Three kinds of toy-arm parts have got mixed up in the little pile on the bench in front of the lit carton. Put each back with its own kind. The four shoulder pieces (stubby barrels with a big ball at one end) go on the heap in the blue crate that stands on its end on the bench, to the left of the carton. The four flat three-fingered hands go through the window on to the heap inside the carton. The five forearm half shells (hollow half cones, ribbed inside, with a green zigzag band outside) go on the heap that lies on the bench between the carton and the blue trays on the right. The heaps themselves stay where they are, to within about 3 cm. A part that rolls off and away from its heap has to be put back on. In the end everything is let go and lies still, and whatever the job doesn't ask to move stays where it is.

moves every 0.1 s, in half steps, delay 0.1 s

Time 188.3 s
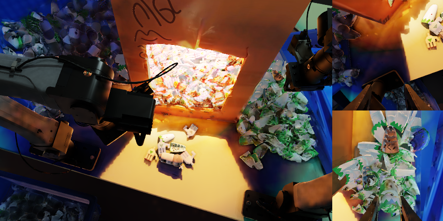C564 R589650341498599515600501507030 L469638310493596526561525425048

R510528524494504502500 L571504459477548506500
R506516511 L551506468481538506500
R505514509 L551506468479542507500
R506516506 L561506467479546505500
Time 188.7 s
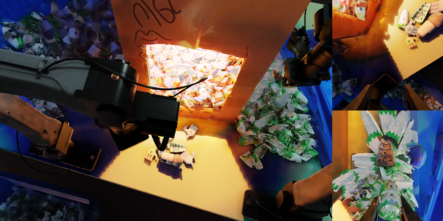C564 R590652345498599514600501506030 L480638305494598519545520413048

R506516506 L575512466476554504500
R504516505 L573518467476556504500
R501510504 L570526470476558504500
R501504504 L569530473476558504500
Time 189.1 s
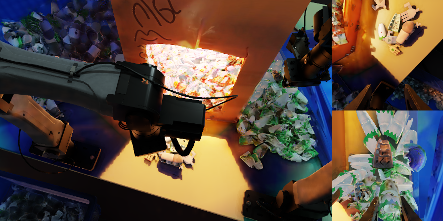C564 R591654345498599512600502505030 L493640300497599511522512403048

L560542478480558503500
L549548482482554502500
L532540487486544503500
L516540492489536504500
